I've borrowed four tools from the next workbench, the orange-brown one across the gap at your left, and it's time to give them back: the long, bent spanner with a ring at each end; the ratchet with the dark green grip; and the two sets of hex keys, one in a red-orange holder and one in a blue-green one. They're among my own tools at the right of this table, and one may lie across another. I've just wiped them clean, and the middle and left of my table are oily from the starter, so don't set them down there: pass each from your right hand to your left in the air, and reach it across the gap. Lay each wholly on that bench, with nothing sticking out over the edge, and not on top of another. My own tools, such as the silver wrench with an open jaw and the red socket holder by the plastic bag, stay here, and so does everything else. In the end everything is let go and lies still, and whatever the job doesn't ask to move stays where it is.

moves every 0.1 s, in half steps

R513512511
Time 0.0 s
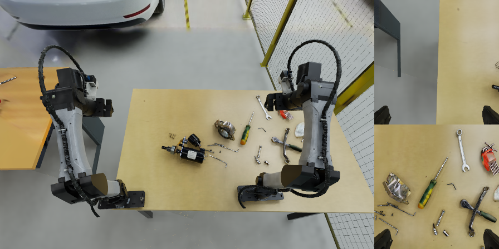C558 R594661372494588547600504506093 L418661363498588548600499505093

R525526524498498500500
R547550543490492497500
R560572560482486495500
R575590577474478492500
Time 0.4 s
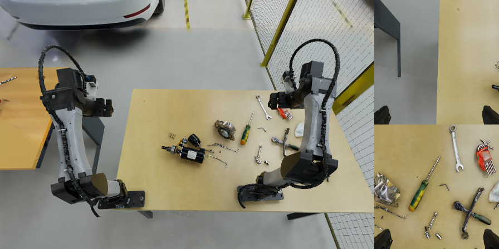C558 R602669378495592540600503506093 L418661363498588548600499505093

R583596586471470490500
R588592590471466488491
R592588590471464486491
R593588582471464484480
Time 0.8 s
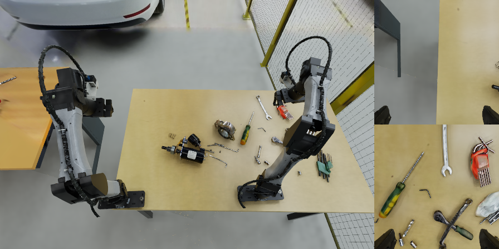C558 R617686395495597523598501519082 L418661363498588548600499505093

R593592574469464484485
R590600562471466480487
R589606556475468476494
R576600541479474479500
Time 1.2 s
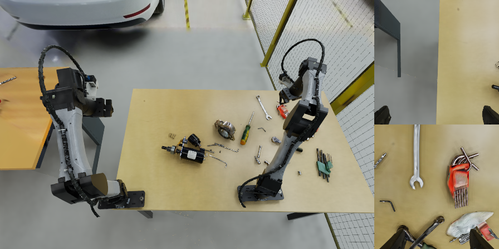C558 R631703409502599511594495533065 L418661363498588548600499505093

R570590541485480481500
R556568532491486487500
R542552525495492492500
R525530510496494496500
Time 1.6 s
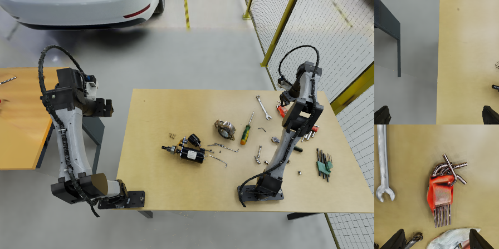C558 R639714415507599509592490539065 L418661363498588548600499505093

R512514501
R504506494
R503506492494498502500
R503506492494498502500
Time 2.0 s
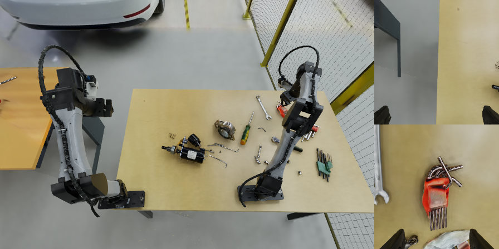C558 R640714416508599510591488540065 L418661363498588548600499505093

R503508492494500502500
R499512488492500501500
R497510488494500502500
R497506492
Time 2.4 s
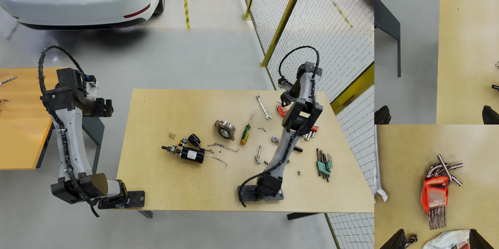C558 R641715416508599508591489540065 L418661363498588548600499505093

R498504496
R498502496
hold
hold
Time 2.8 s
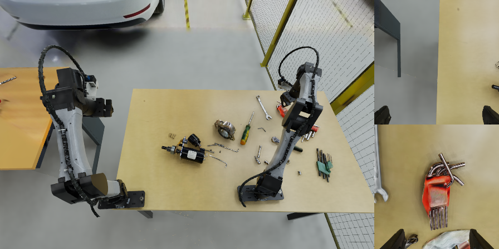C558 R640716415508599507591490541065 L418661363498588548600499505093

hold
R500496502
R500494502
R500494502
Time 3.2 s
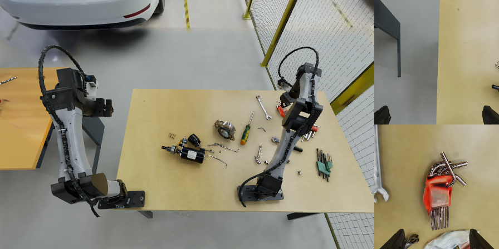C558 R640717415507600506591491541065 L418661363498588548600499505093

R505514508500500502500
R509532515496498502500
R513560515492498503500
R511592509484498507500
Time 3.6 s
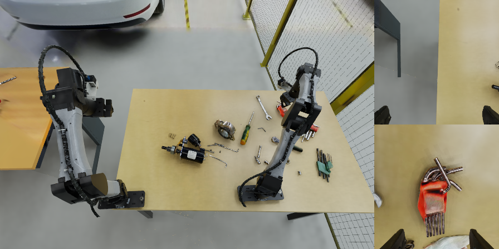C558 R642720417507600506591491541065 L418661363498588548600499505093

R506596496479498509500
R505580492481498509500
R501552492488498507500
R500530494492500505500
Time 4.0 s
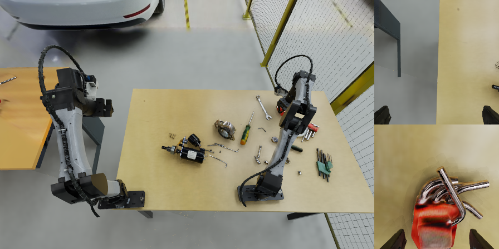C558 R643733417503600498591498542065 L418661363498588548600499505093

R496520496494500504500
R492522497494500504500
R490522495494500504500
R492520495494500504500
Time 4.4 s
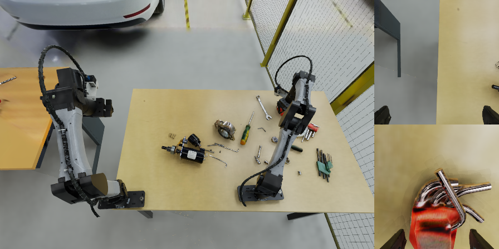C558 R643734417503600497591498542065 L418661363498588548600499505093

R494516498494500502500
R494514498
R492514495
R492514493496500504500
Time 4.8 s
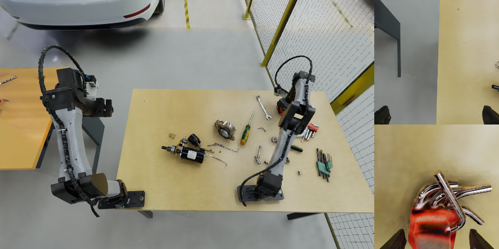C558 R643734417503600497591499542065 L418661363498588548600499505093

R494512494
R494512494
R494512496
R496510496
R498506498
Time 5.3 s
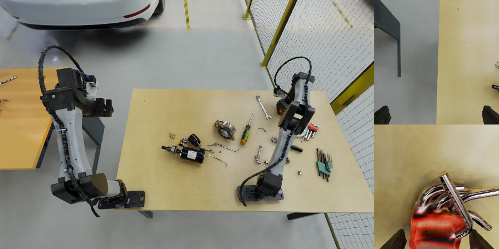C558 R643736416502600495591500542065 L418661363498588548600499505093

hold
R500496502
R500496502
R500496502
R500496502
R500496502
R500496502
R500496502
R500496502
R500496502
R500496502500500500460
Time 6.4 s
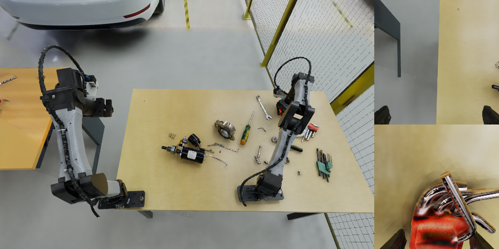C558 R642736416502600494591501542056 L418661363498588548600499505093

R500496504500500500460
R500496504500500498460
R502496506502500498460
R500496504502500498460
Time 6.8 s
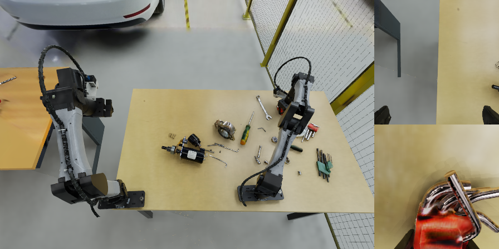C558 R642736416501600494591501542045 L418661363498588548600499505093

R500496504502500498460
R500474504506500496490 L510504499
R500454504510500495490 L522508497502502500500
R488414501516500493490 L538514496506506502500
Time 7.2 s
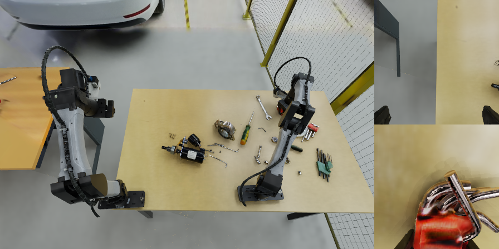C558 R642736415501600494591501542045 L420663363499588547600500502093

R476376504523502489490 L549510493512510505500
R444338502529506492490 L551504493519514509500
R419314507535512492490 L550502497525516510500
R384334496530522502490 L552506501527520512500
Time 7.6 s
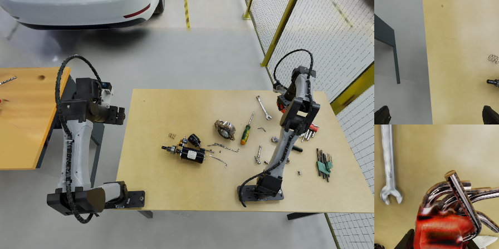C558 R633718412504600501592496539045 L430667361502586552600503491093

R361366485521530513490 L556506506531524514500
R343410472508536525490 L558506508533526514500
R336436463498540530490 L557504510535526514500
R332450457490544531490 L557500512535526514491
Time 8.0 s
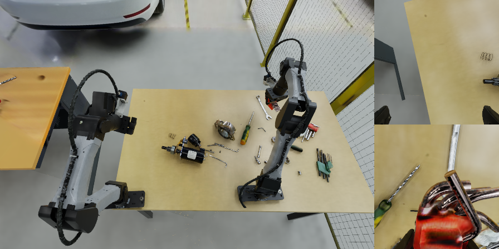C558 R609706409495600503596504527045 L441672359507579561596511475091

R331448455488548531490 L559500512535526514490
R329446453488550529490 L559500514535526512483
R327444449486550527490 L559500512537526512488
R329446449488550525490 L559498512537526512485
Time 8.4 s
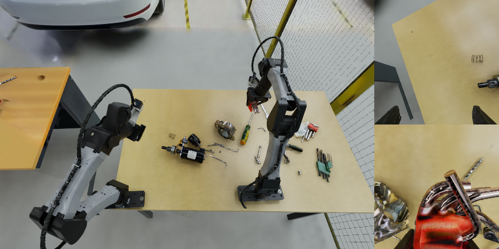C558 R582703403484599496598517507045 L452676358514572568589522460071

R329450451492552524490 L561496512537526512490
R331454451496552524490 L561494514537526512491
R330454457500554524490 L559494514537526512495
R330452467504554524490 L559492512535522510500
